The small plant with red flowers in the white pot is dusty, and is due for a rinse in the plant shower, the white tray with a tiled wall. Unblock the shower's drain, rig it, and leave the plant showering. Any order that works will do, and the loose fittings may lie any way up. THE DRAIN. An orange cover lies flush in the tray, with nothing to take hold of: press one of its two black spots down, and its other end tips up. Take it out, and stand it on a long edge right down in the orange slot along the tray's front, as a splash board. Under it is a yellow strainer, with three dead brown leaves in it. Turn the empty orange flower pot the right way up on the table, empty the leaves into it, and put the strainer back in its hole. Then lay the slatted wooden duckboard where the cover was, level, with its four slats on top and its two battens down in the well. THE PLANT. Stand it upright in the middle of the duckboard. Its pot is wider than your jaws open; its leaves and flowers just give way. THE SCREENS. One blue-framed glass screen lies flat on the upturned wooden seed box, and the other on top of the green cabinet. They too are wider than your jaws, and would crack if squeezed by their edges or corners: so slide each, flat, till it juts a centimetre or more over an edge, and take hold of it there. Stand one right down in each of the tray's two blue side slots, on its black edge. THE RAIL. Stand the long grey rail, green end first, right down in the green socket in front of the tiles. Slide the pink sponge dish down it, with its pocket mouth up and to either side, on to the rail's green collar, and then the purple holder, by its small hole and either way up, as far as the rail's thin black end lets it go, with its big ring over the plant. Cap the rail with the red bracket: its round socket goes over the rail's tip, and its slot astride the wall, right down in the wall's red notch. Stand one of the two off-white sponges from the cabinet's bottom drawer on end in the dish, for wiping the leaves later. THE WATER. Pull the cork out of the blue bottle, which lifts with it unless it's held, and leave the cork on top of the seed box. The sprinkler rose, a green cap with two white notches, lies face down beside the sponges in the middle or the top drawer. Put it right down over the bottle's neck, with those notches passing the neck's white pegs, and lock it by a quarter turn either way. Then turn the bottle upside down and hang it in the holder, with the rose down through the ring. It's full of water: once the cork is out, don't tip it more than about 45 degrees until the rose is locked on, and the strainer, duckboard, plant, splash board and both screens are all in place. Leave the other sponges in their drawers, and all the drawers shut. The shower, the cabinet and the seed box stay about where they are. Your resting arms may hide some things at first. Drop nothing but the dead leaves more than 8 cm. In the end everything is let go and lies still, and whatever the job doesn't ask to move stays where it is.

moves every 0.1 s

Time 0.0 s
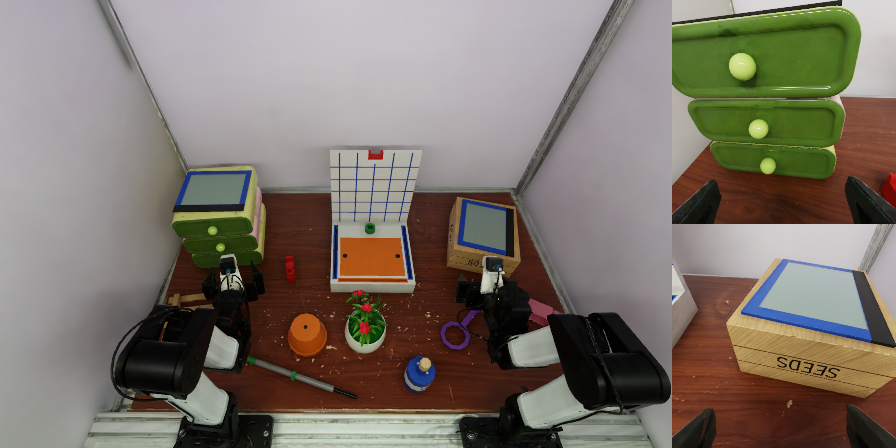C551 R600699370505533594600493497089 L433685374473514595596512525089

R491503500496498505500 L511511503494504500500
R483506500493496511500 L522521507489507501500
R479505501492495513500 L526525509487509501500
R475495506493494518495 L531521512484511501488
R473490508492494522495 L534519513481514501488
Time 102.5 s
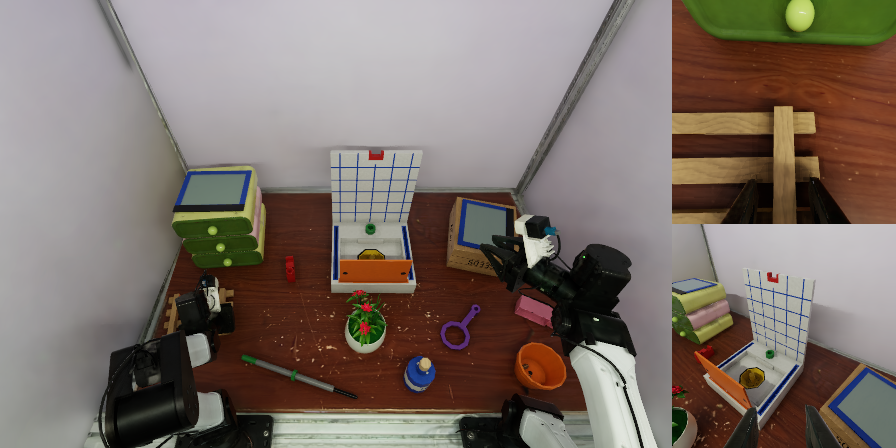C551 R581643360443516580581499558031 L421715359490571569599504511027

L500500500499500500470
L500500500499500500487
L500501499499500500493
L500501499499500500493
L500500499499500500493
L502487496498500499490
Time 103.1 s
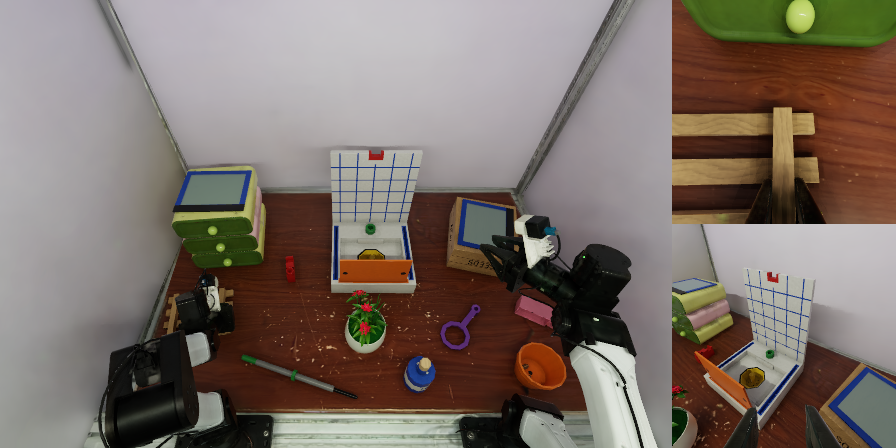C551 R581643360443517580581499558031 L421715359490572569599503511014

L503474493496500498490
L512469494499501492490
L520471497501501486490
L531480495501502479490
L540482494502504473490
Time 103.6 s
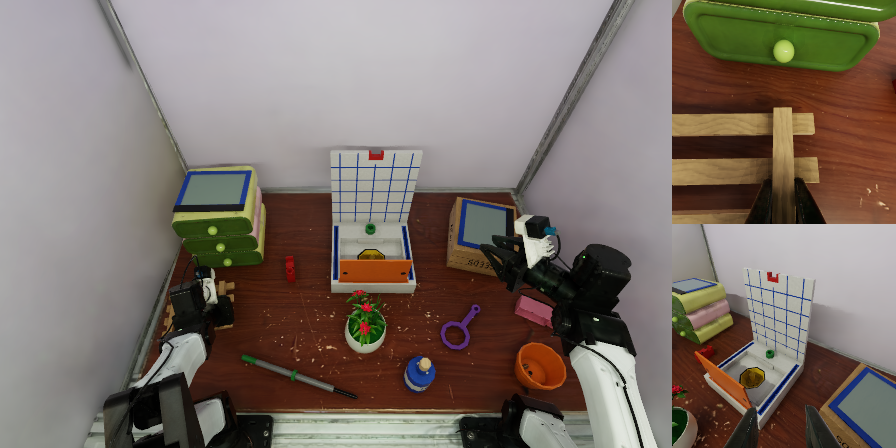C551 R581643360443517580581499558031 L425704359498572569599492512014

L543473497505504471490
L542465500507503470490
L531471502506503478490
L530470501506503478490
L532469500506503477490
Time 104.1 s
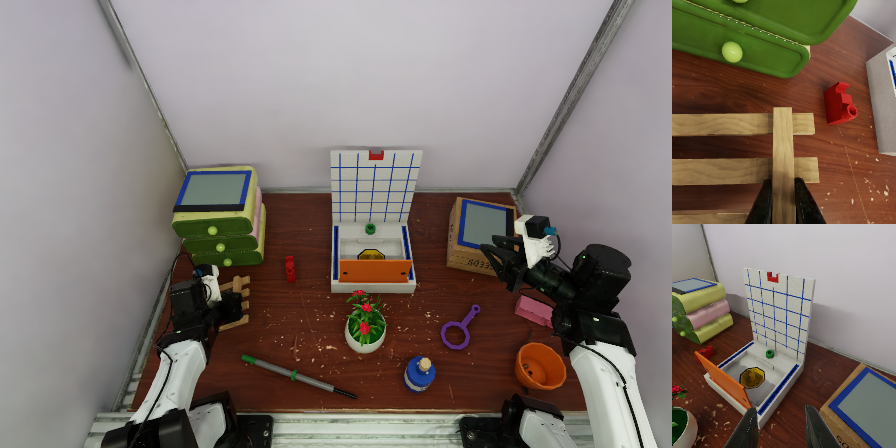C551 R581643360443517580581499558031 L437696358519567572593463510014

L528471500506503481490
R489497497501495499500 L529464501507503480490
R479494495502490498500 L531461501507503479490
R478494495502489498500 L528465500506503481490
R475493494503487498500 L529462499506503480490
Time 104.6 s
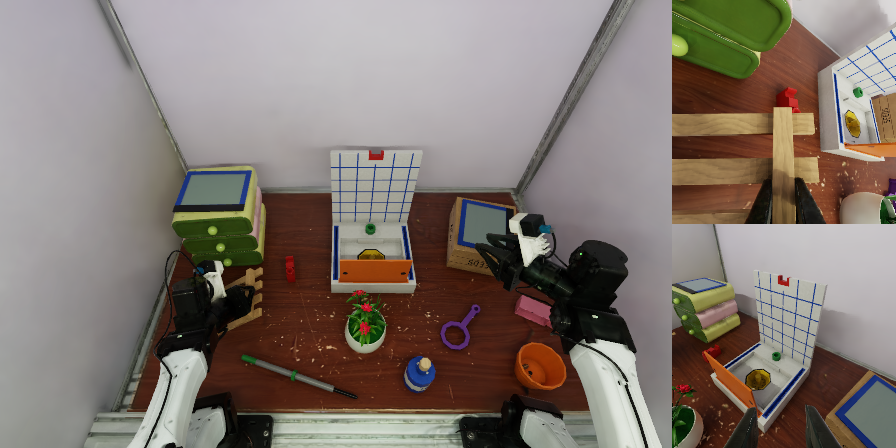C551 R577641360438516577578497563031 L447686357534557575582443506014

R474493493503486498500 L529460499506503479490
R475494493502487498500 L527463499505503481490
R474493492503487498507 L528459499507503480490
R474493492503487498507 L528456499507503479490
R475494492502487498500 L528456499508503480490
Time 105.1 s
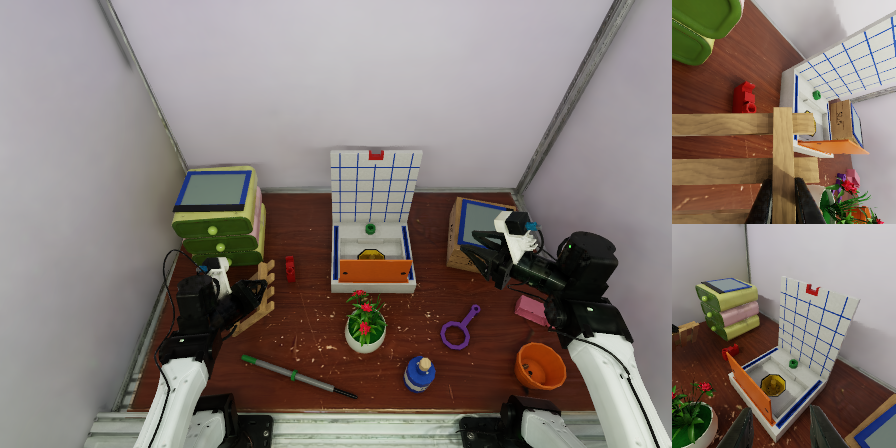C551 R567638359428516568568493573037 L457676355547547574567426505014

R475493492502487498506 L528450500510504480490
R474493492503487498505 L528446501511504479490
R475494491503487498500 L526447501512503480490
R474494491503487498506 L526444500513503480490
R474493491503486498506 L525442499513503479490
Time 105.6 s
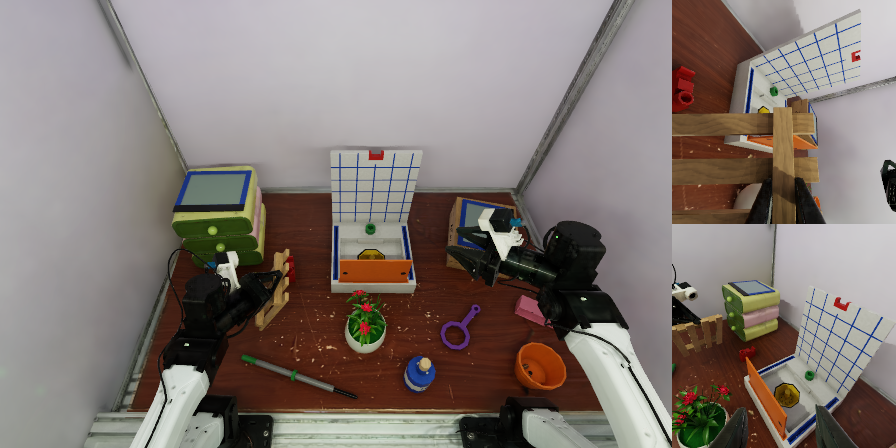C551 R557635357419516557556489582046 L468664354560532574548412499014

R476494491502487499500 L520445500512502481490
R474494491502487499507 L519442500513501479490
R472494490502486498507 L520439499513501478490
R475494491502487498500 L517444498513501480490
R474494491503486498507 L516441498513501478490
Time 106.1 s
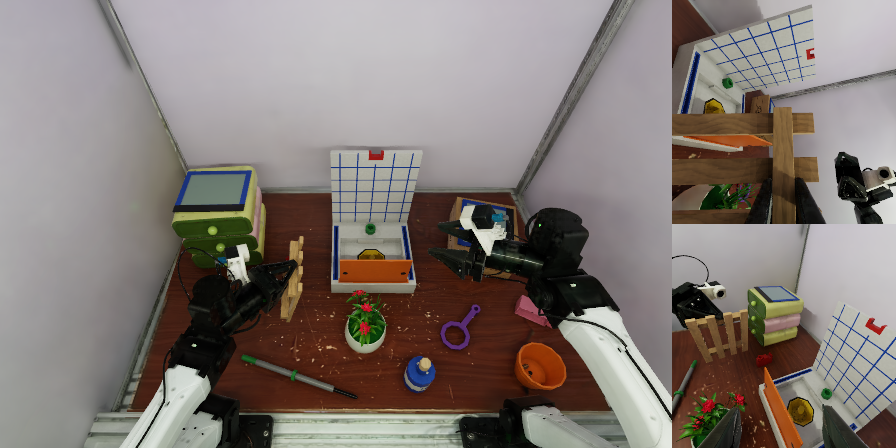C551 R547631356412517545543486589056 L477652353568514572527404493014

R472495490502486498507 L516438497513501476490
R475496490502487499500 L514444497512501479490
R474495490502486499507 L514441496513501477490
R472494489502485498507 L513439495513501475490
R475495490502487499500 L510445494512501478490
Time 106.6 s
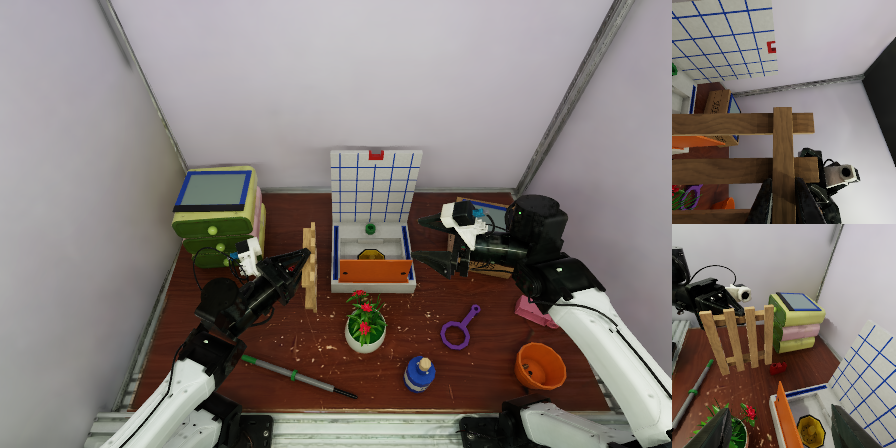C551 R535628354407518531528482594067 L486640352572495570504401489014

R473495489502486499500 L508441493512501475490
R473497489502485498500 L507438492512500473490
R477496491502487499500 L506445492511501477490
R478497490502488499500 L503446491511501477490
R481498490501489500500 L500448491511500478490
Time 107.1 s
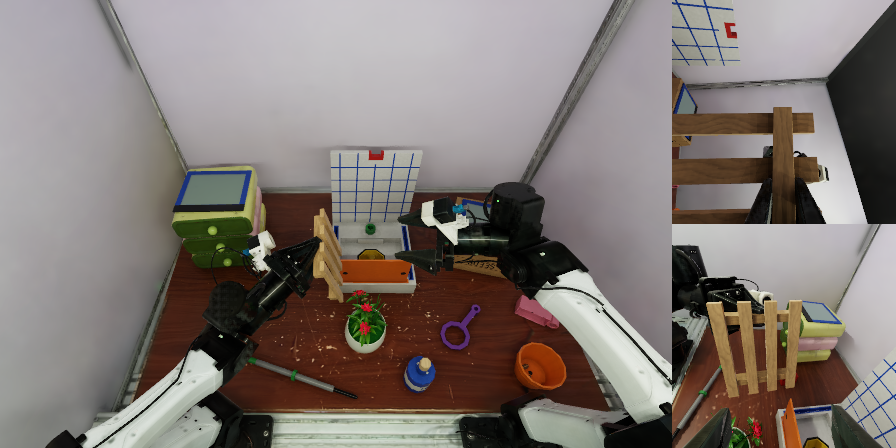C551 R527626353404519520516479597067 L491630350571478567484402486014

R479495490502488500500 L501450490511500478490
R484497492501490500500 L499456490510501481490
R485499492500491500500 L498462491509500484490
R486501491500492500500 L498466492508501486490
R485501491500492500500 L501469491507502488490
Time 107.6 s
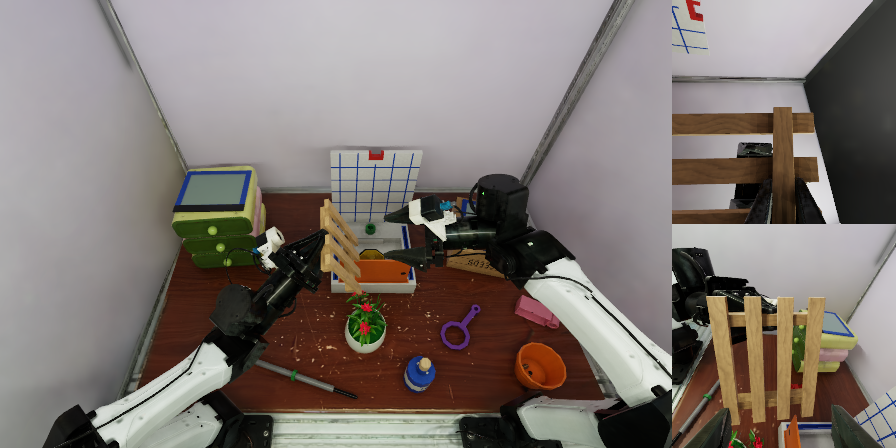C551 R519624352402518510506477597067 L495622349567465565467407484014

R486501492500493500500 L500472491506502489490
R488500493500493500500 L500474491506502490490
R488500493500493500500 L500475492506502490490
R488501493499493500500 L501476493506502490490
R490502493499494500500 L499477493506501491490
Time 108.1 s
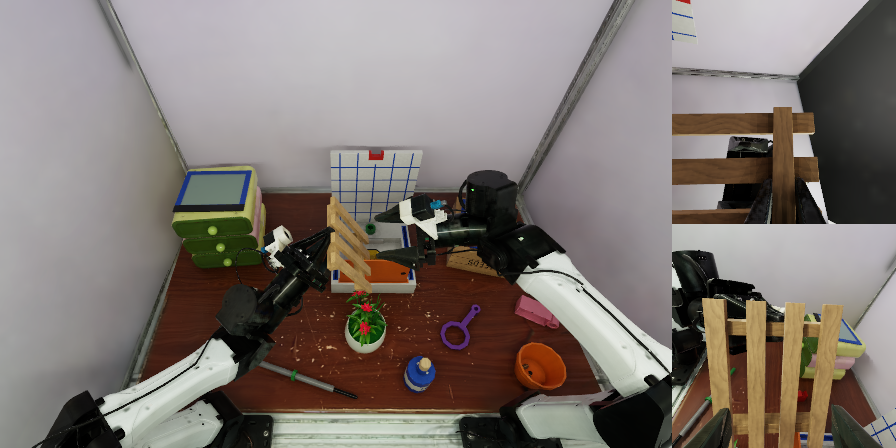C551 R515623351402519506501475597067 L498620348567461563462409485014

R493503493499495500500 L496477492506501493490
R496502493499496500500 L493478493506500493490
R496502494499497500500 L493479493506500494490
R496502494499497500500 L493480493506500494490
R497501494499497500500 L494481493506500495490
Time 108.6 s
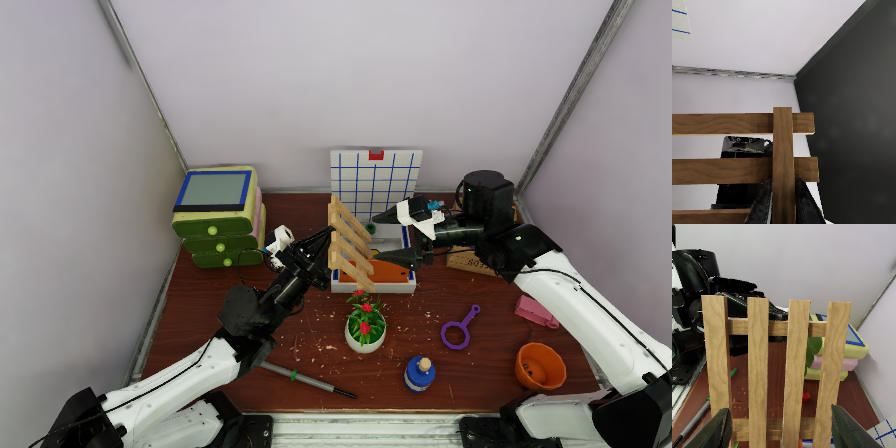C551 R514623351402519504499476597067 L498618348566459563459410484014

R497501495499497500500 L494482493505500495490
R499501497 L495487495504500496490
R499501498 L497492496502500498490
L499497498
hold
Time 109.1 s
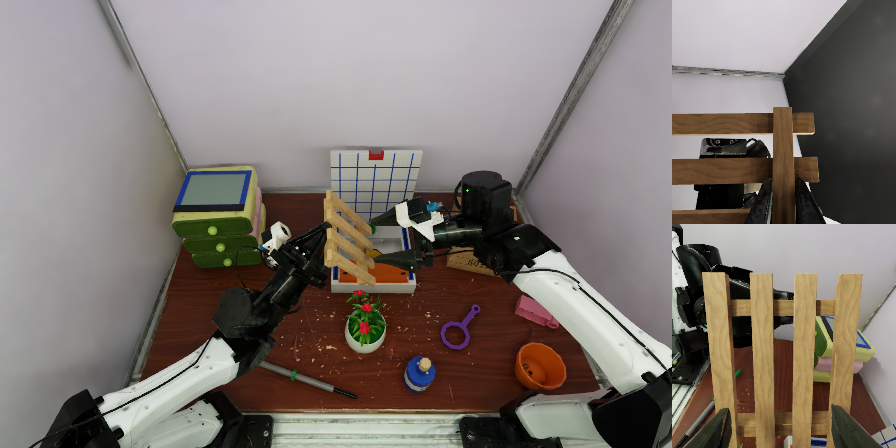C551 R514623349402519502497476597067 L497614347564453561455413480014

hold
L501502501
L501502501
L501502501
L501502501
L501502501
L501502501
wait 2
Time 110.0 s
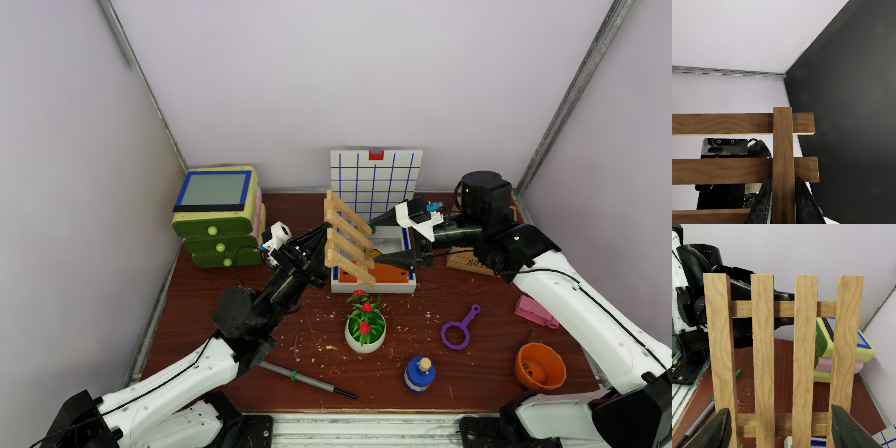C551 R514623349402519502497476597067 L497614347564454561456412481014

hold
R492501503500501501500
R485501505
R487501505
R487502507500503500500
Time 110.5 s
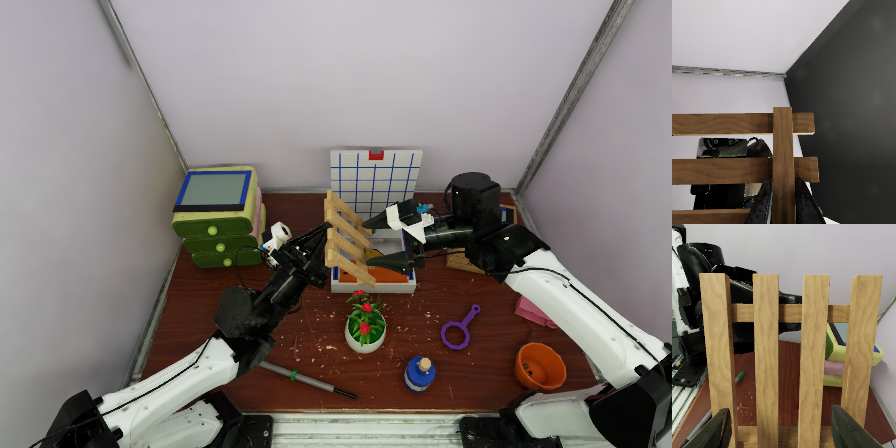C551 R510625349402519499495477597067 L497614347564454561456412481014

R489499507501504501500
R488498505501503501500
R491498506501503501500
R492499507501503501500
R492498507501503501500
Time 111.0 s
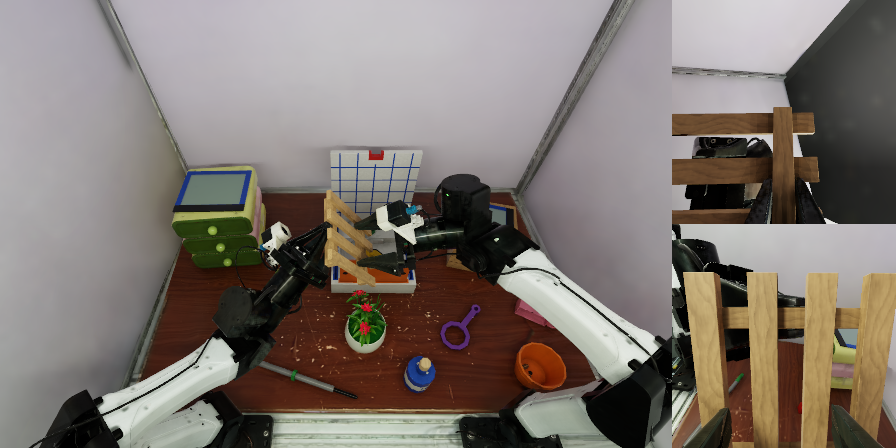C551 R506626349402519499495478597067 L497614347564454562456412481014

R493498506501503501500
R493498505501503501500
R492497505502503501500
R494497505502502501500
R496497505
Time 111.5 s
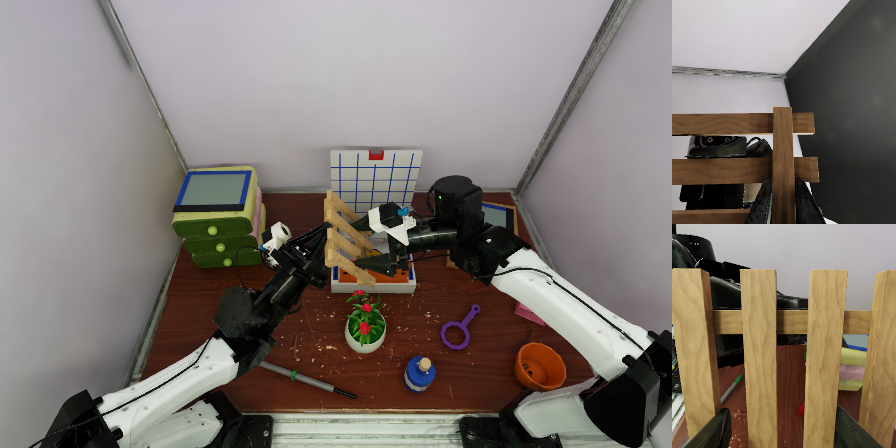C551 R503627349402520499495478597068 L497614347564454562456412481014

R498496504
R499495504
R499494503
R499495503
R499496503
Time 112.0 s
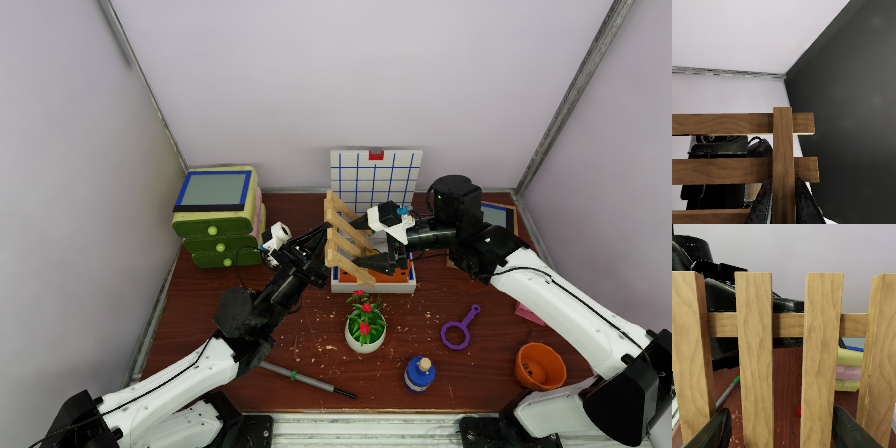C551 R503626350402519500496477597068 L497614347564454562456412481014

R500498502
hold
hold
R500500500500500500476
R500500500500500500476
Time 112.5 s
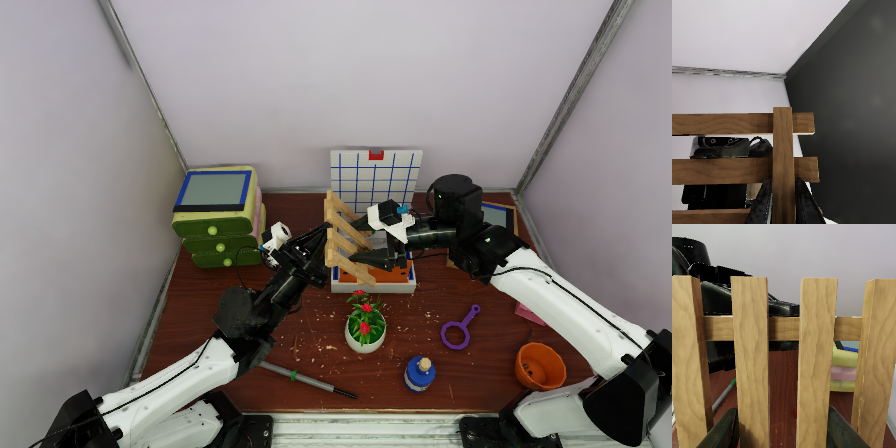C551 R503626350402518501497477597056 L497614347564454562456412481014

R500500500499500500487
R500501499499500500490
R500500499499500500490
R500501499499500500490
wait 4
L499500500501500500525
L499500500501500500525
L500501500500500500518
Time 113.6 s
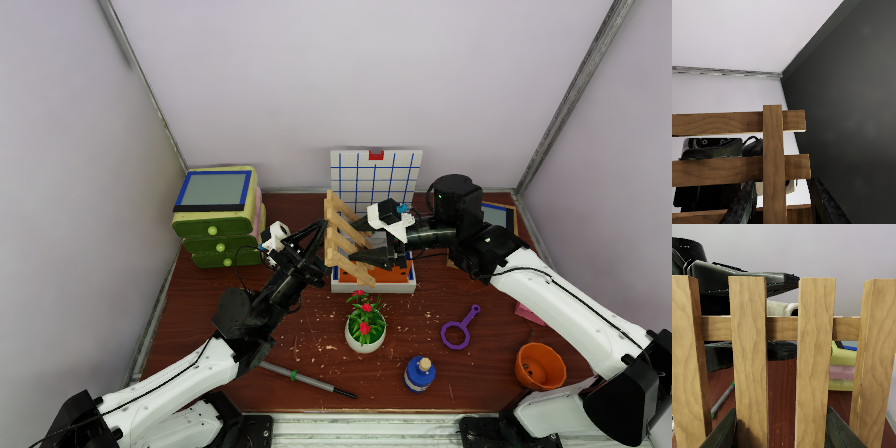C551 R503626350402518502498478598054 L496613346563452561454414479037

L502505501
L503506502
L503506502
L494515493498500502500
L484523485497500503500
L483524485497500503500
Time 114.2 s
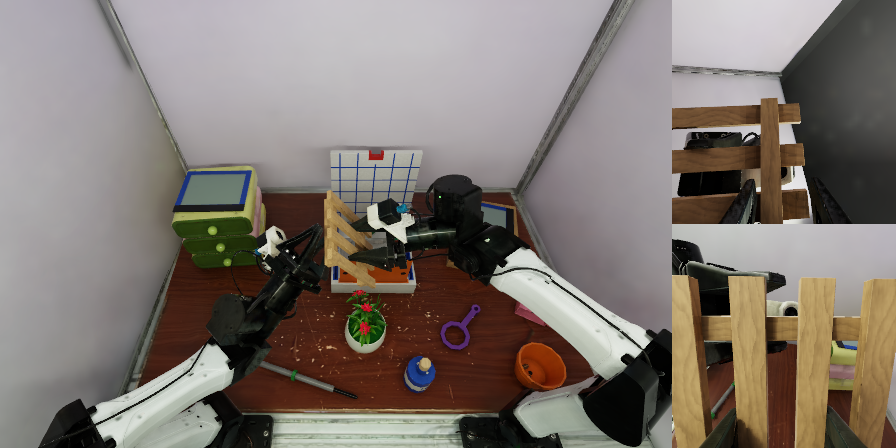C551 R503626350402519502497479598054 L495614344563452561454414479037

L487527487500500510500
L492531493502499517500
R504509513498502496490 L496532497504499521500
R506518524494504491490 L500530500505499522500
R507526533490505488490 L504527503505499522500
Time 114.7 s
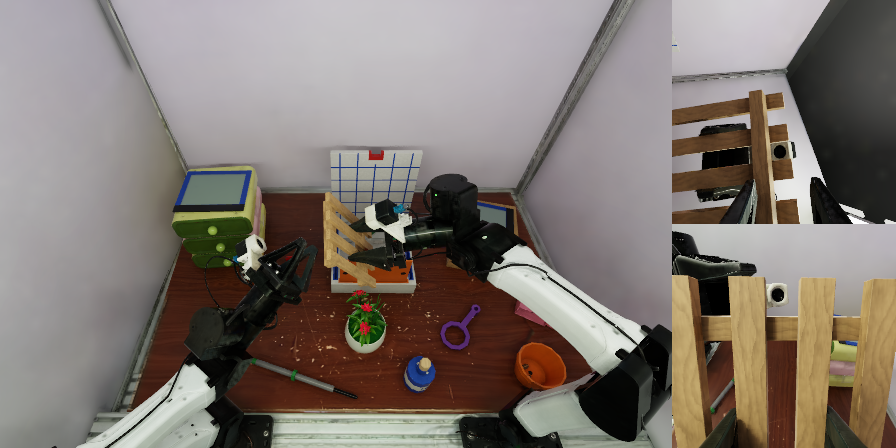C551 R503629353403522502497480598054 L487617340567456560468410470037

R509527540488507485490 L503527505505499523500
R511526539487507483490 L501525506505498524500
R511520531488506485490 L499519504505499520500
R514522528488505484490 L498515502506499520500
R517526527486505482490 L497512502507499520500
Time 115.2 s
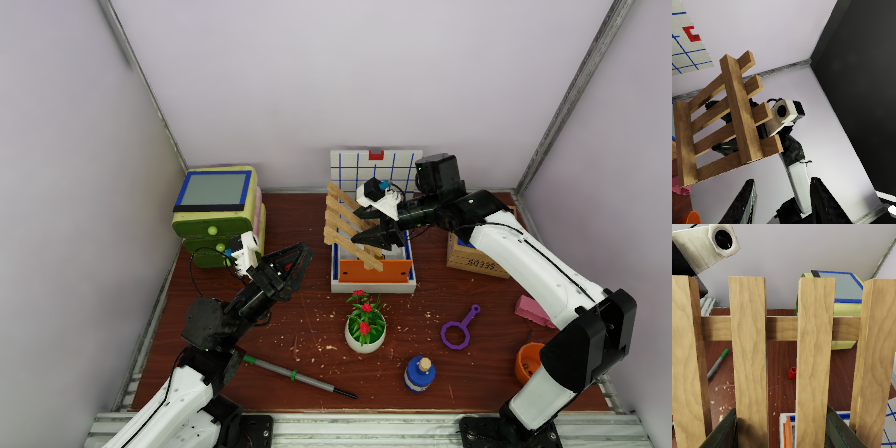C551 R506639369408540506503493600054 L486624343574469560492407463037

R516524524487504484490 L497509501507499518500
R519529523487504482490 L496510501507499518500
R523532521487504480490 L495511502507499518500
R522528520489503481490 L494511503507499517500
R526530520492503481490 L495510502507499517500
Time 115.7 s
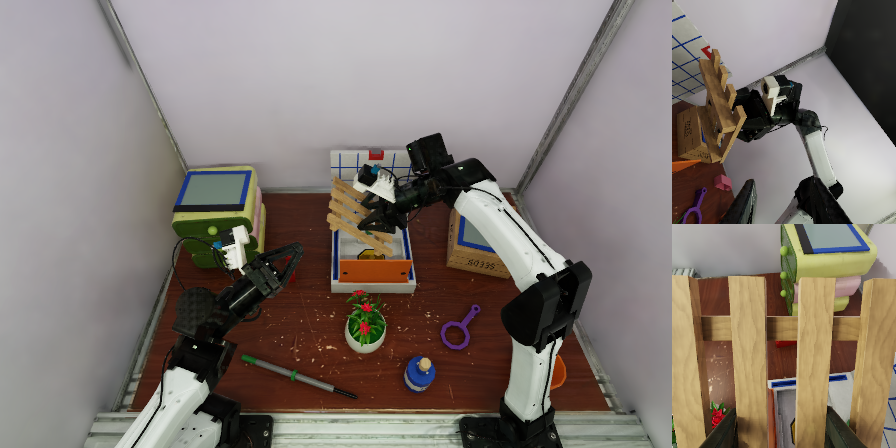C551 R512648383419558507509501600054 L482625345576479561511411455037

R528532519494502480490 L495510502507499517500
R529532522497502480490 L494510502508498518500
R523525513497501485490 L495508501506499513500
R523529512498501484490 L495509501506499514500
R523531513500500483490 L493509503506499515500
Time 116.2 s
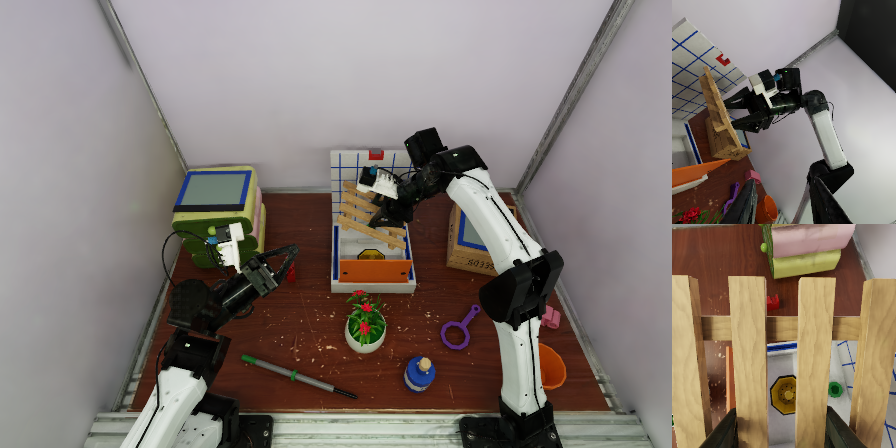C551 R520657392432573510512498599054 L480628346578487562527419449037

R522530519503500483490 L491509504507498516500
R519540517501499482490 L490509505507498517500
R517547513499498481490 L490511504508498518500
R513547510498498482490 L490511504507498518500
R509548505497497483490 L490512505507498518500
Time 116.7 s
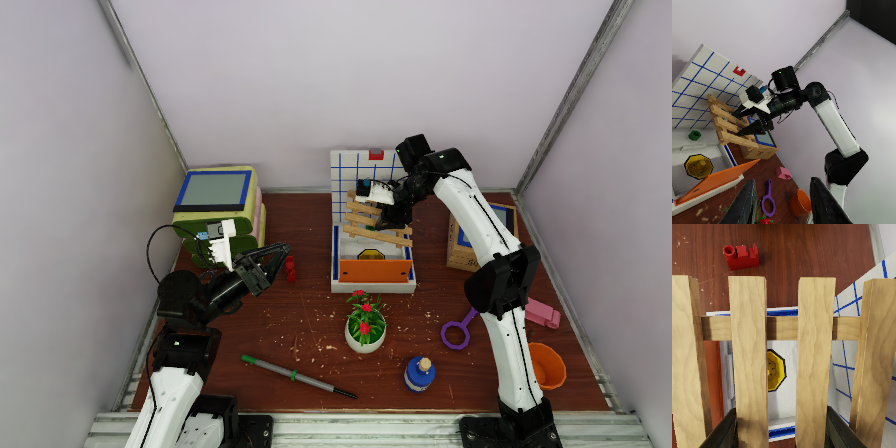C551 R526672400449585512510492599054 L475628348576495565545432442037

R505547500496497484490 L490513506507498518500
R499547496495496485490 L489514508507498518500
R495551492493495486490 L488515509507498518500
R494556489491495487490 L487514509507498519500
R496553488491496488490 L488513508507498518500
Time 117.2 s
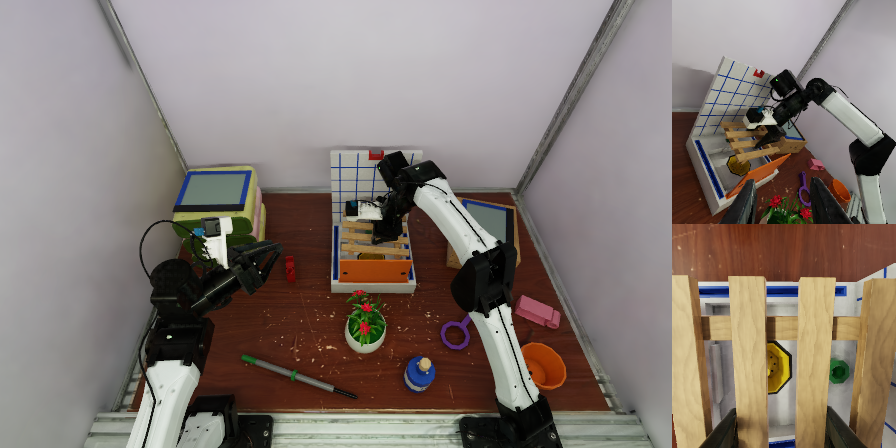C551 R523689399463593506503495600054 L471631351573504568560449438037

R500547487491498490490 L486513509508498520500
R502541488492498492490 L484515510509497522500
R503529491494499495490 L482516512510497524500
R503519493495500497490 L482517512510497524500
R502513494496500498490 L483516511510498524500
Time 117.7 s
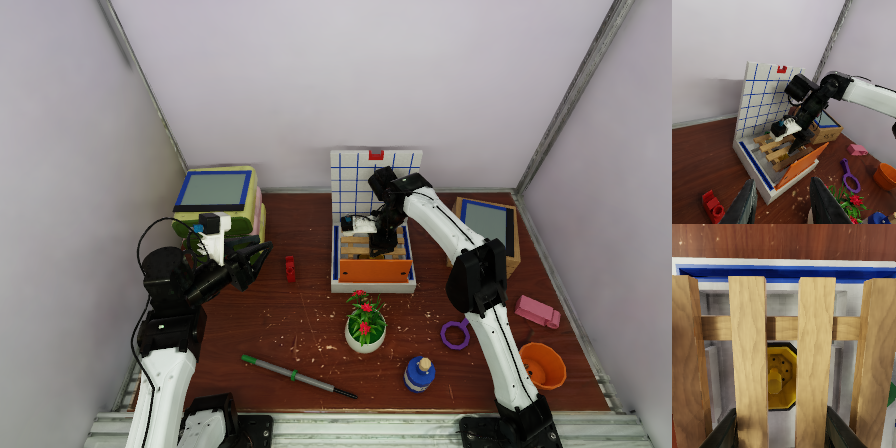C551 R523699397468595501501499600054 L464635356567513573574474438037

R502509494496500498490 L485514509509498521500
R502508493496500498490 L487512508507498519500
R503508492495500498490 L491508504505499513500
R503507492495500498490 L491506505503498510500
R503507492496500498490 L490507505502498508500
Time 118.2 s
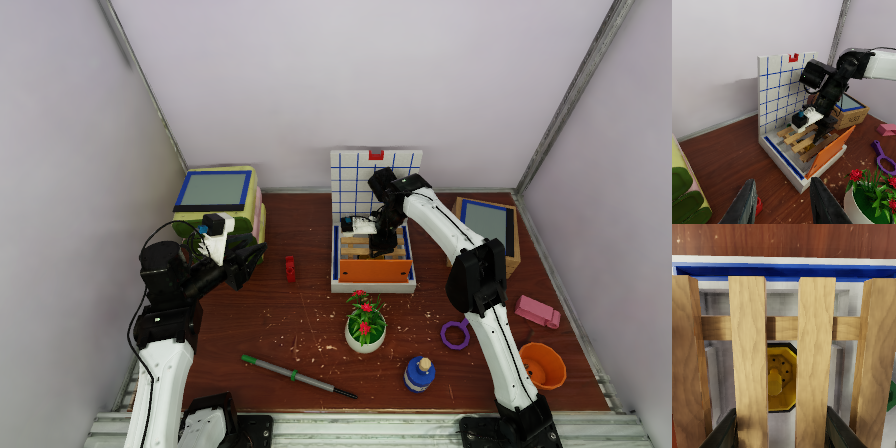C551 R523700397469595500501500600054 L461638358563518575577494437037

R502505494497500498490 L490507506501497507500
R501503496 L489507507501497507500
R500501498 L490506507501497507500
L491505506501497506500
L493505504500498504500
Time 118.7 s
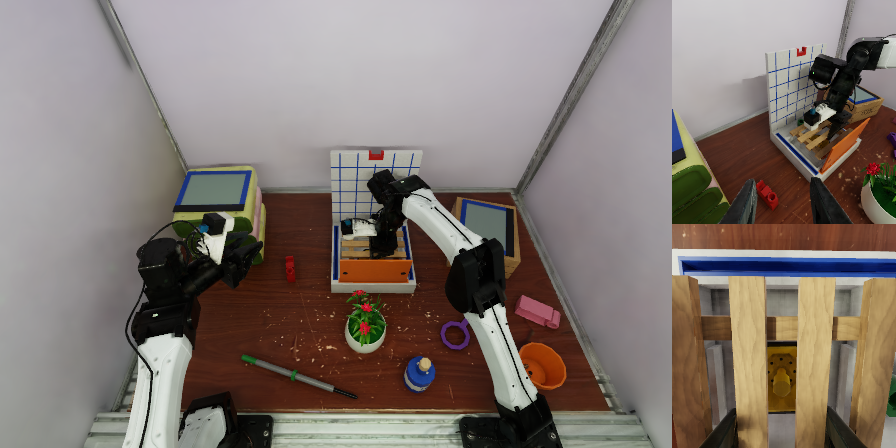C551 R524702395470595498501502600054 L459639360560521577579502438037

L495504502
L496504502
L497503502
L497503502
L497502501
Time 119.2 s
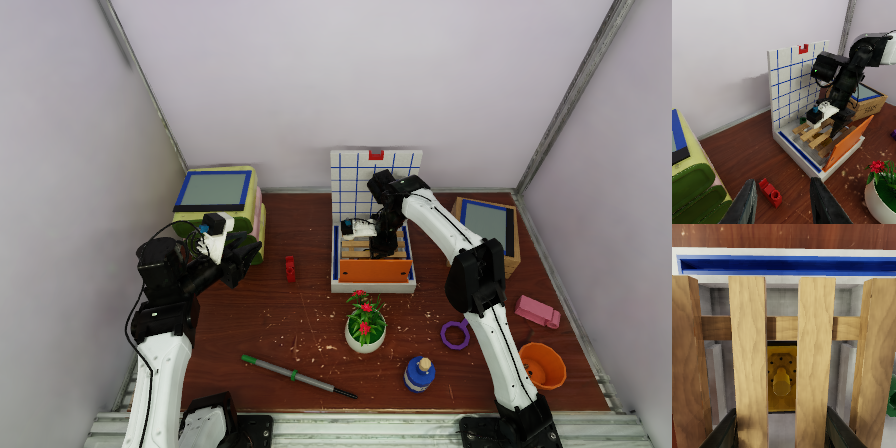C551 R524702395470596498501502600054 L458640360559522578579503439037

L498502501
hold
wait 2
R499502502
R498504503501500501490
R498505503
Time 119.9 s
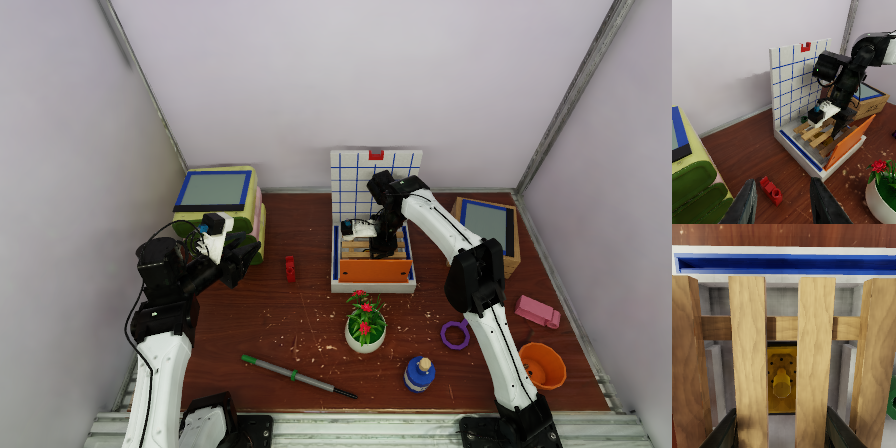C551 R524703395471596498501502600054 L458640361559522578580502439037

R498506502
R499507500
R499505499501499500490
R499498501
R498493502503499501490
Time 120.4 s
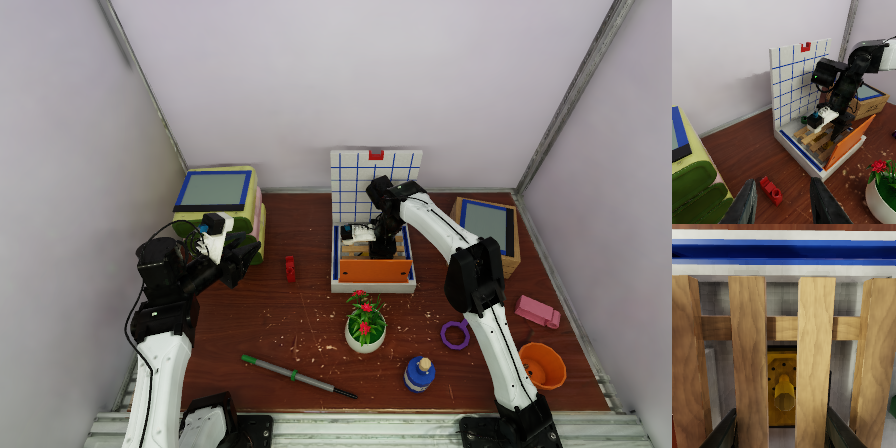C551 R524707395472596497500504600054 L458640361559522578580502439037

R498492502
R499493502
R499493502
R500493502
R500493501
R500492501
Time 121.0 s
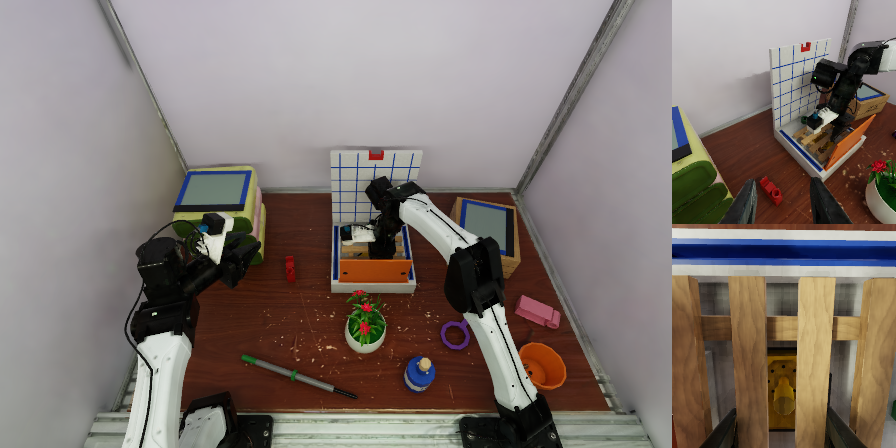C551 R524708395472596497500503600054 L458640361559523578580502439037

R499491501
R499490502
R499490502
R499491501
R500493501
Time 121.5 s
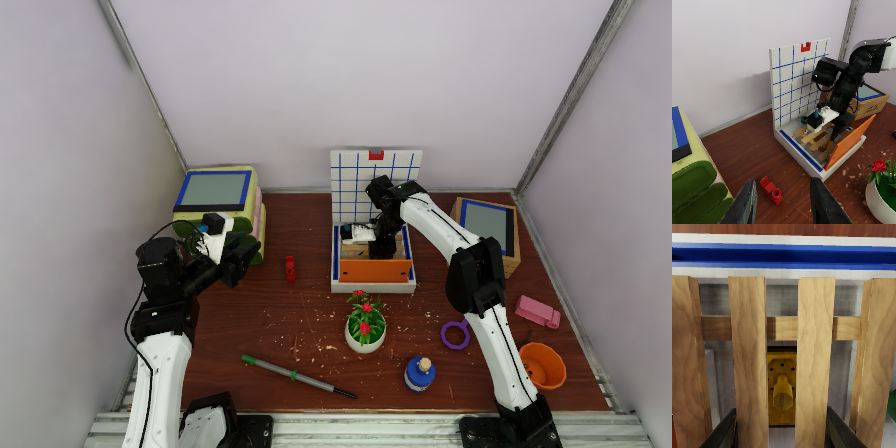C551 R523706395471596498500502600054 L458640361559523578580502439037

R500496501
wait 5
R499503501
R499505501
R499507501
R499509501
R499511501
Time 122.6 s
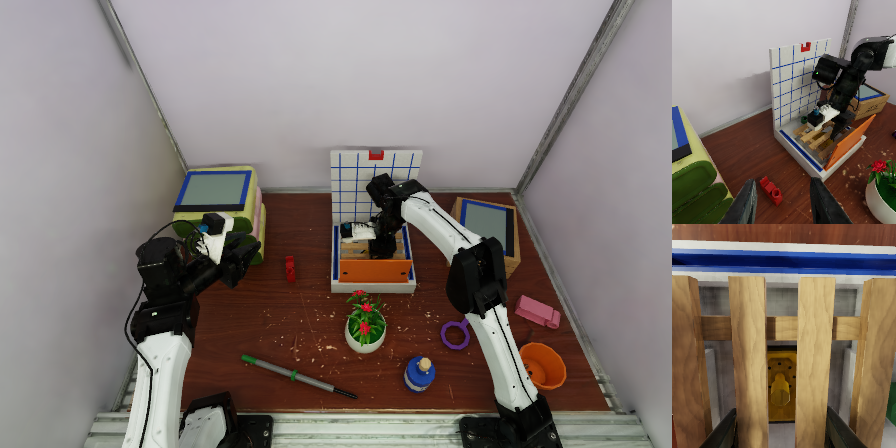C551 R523705396470596500500500600054 L458640361559523578580502439037

R499513501
R500515499
R501517497
R502516497
R501511498
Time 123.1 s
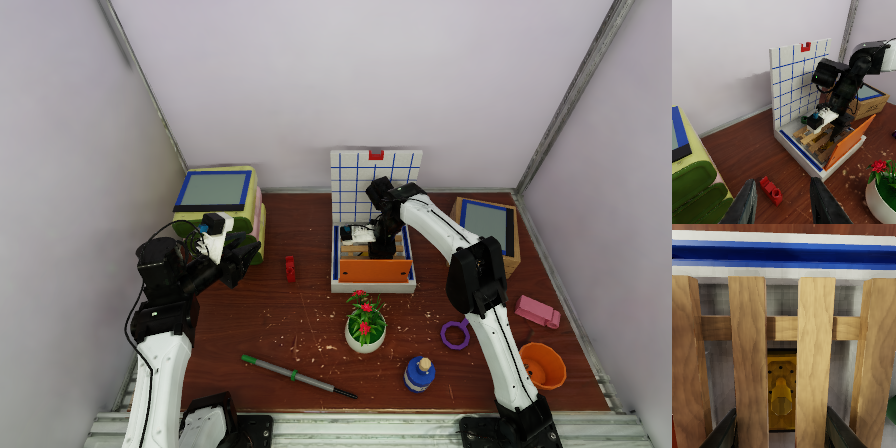C551 R523707395471596499500501600054 L458640361559523578580502439037

R500507500
R500507499
R501506498
R501506498
R501505498
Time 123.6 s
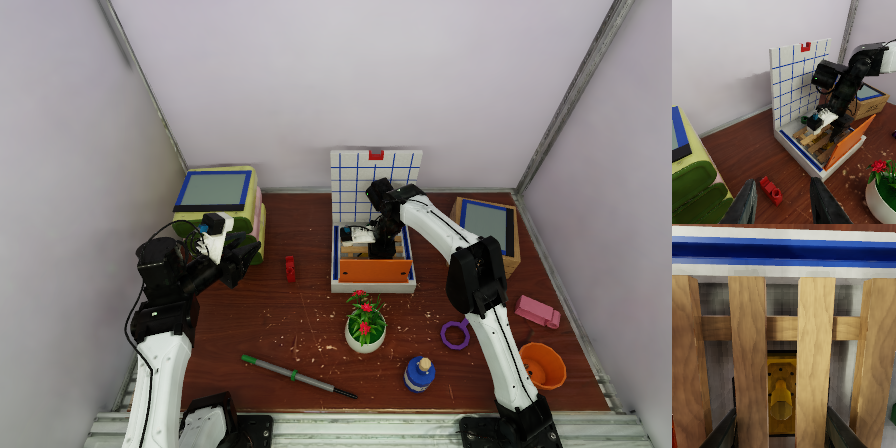C551 R523708395471596499500501600054 L458640361559523578580502439037

R500502500
hold
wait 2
R500503500
R500505500
R500508500
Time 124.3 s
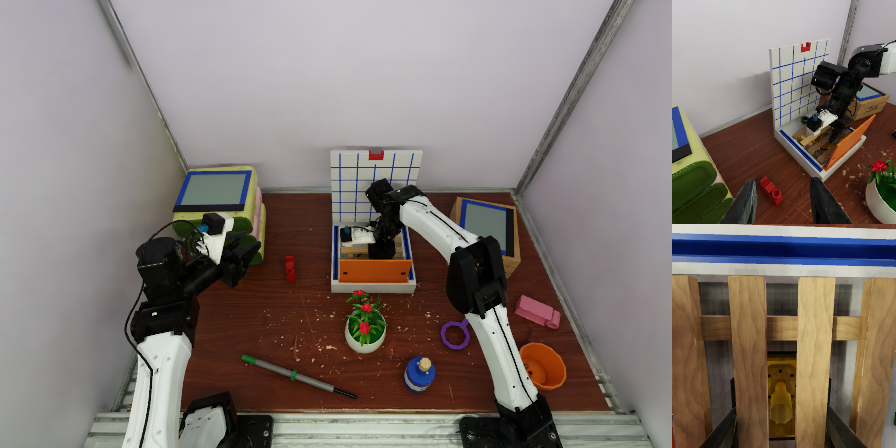C551 R523710395471596499500501600054 L458640361559522578580503439037

R500509500499501500490
R500509500
R500509500
R500509499
R500509499
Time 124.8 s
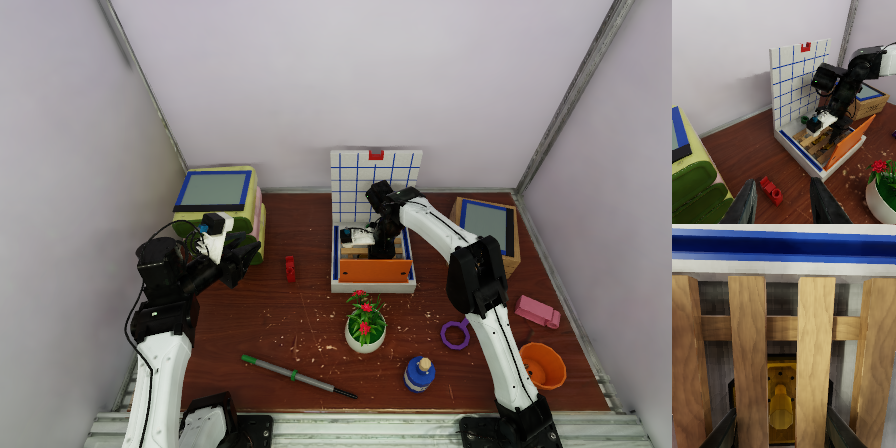C551 R523710395470596499500501600054 L458640361559522578580503439037

R500509499
R500509499
R500509499
R500508499
R501508499
R500508499
R500506500 L505513492498503505500
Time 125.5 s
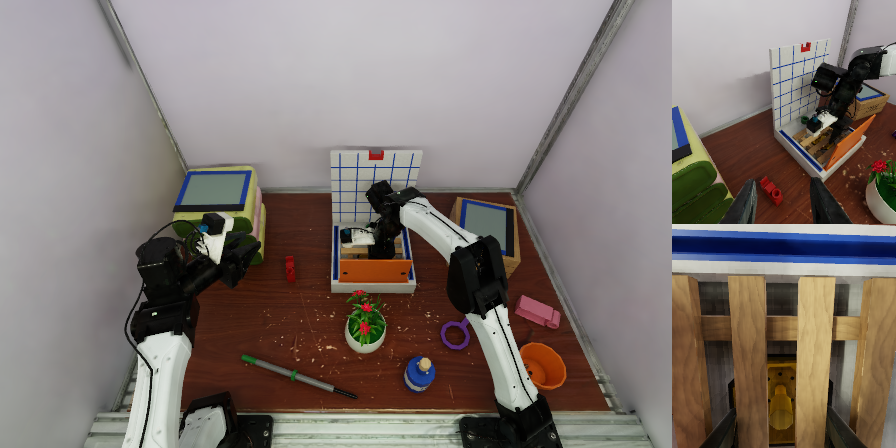C551 R523710395470595499500501600054 L458640361559523578580503439037

R500504500 L510525484497507510500
R500502500 L512532480495509512500
R500502500498501499516 L514538475493512516500
R500502500499501500516 L515544473492515519500
R505488500499501500511 L514546471491516521500
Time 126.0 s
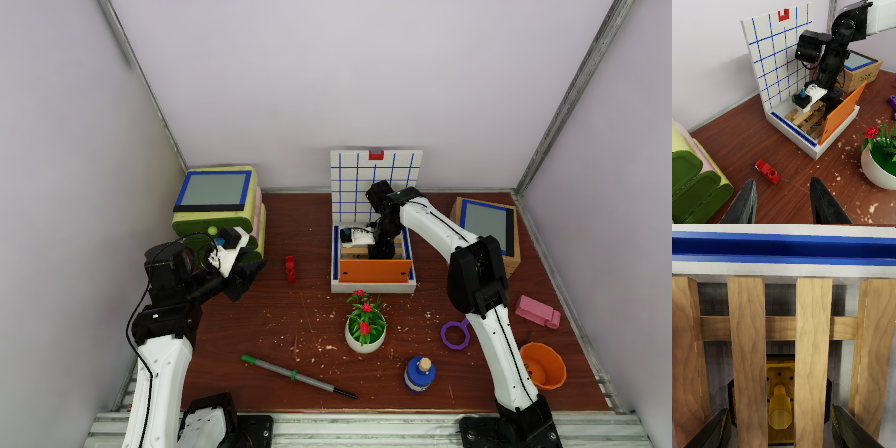C551 R523710396470595500500500600068 L462650355562535570571513431037

R510474500 L513544471491517522500
R510473499 L508533478493512517500
R513464502499503504500 L507533478493512517500
R518461502499506508500 L506535476493512517500
R516464501499506508500 L505528480494510514500
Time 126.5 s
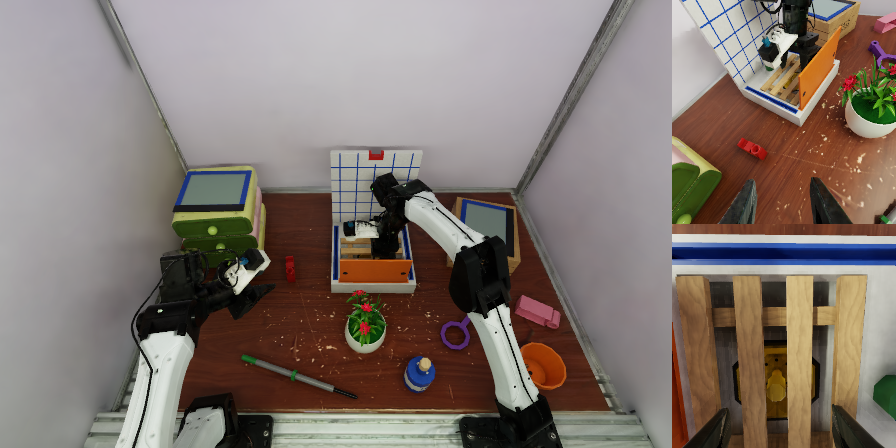C551 R526703397468595500503501600068 L466661347563552557554523419037

R516454506504509513500 L504530478493511515500
R513450507506511517500 L504533476493512517500
R508462505505509514500 L504528480493510513500
R508459503507510517500 L503529478493510514500
R513459499507511519500 L501532477492510515500
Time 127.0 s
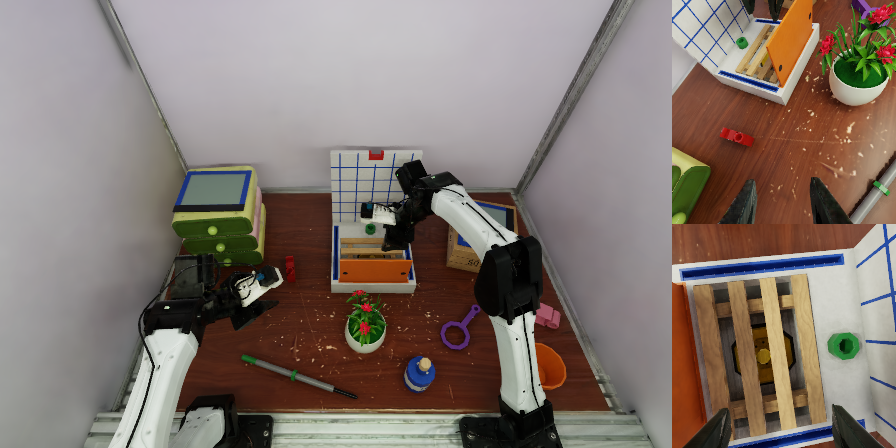C551 R533691397455589510515496599068 L468670341560565548540528413037

R513466496505510516500 L502529478492509513500
R514457499508511517500 L500532477491510514500
R514454497510511518500 L500535476490510515500
R513461493507509516500 L500534476490509514500
R514458491508509516500 L500535474490510515500
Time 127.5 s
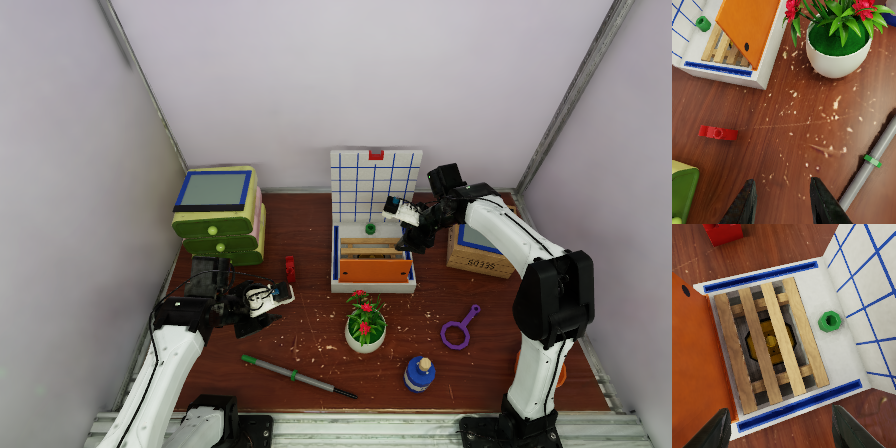C551 R542680392444579523530494595068 L470677336553575538523530408037

R516457491510510517500 L498536473490510515500
R517464488508510515500 L498534474490509514500
R518461488509510515500 L497535474489509515500
R518459488510511516500 L497535473489510516500
R517465489509509515500 L497533474489509515500
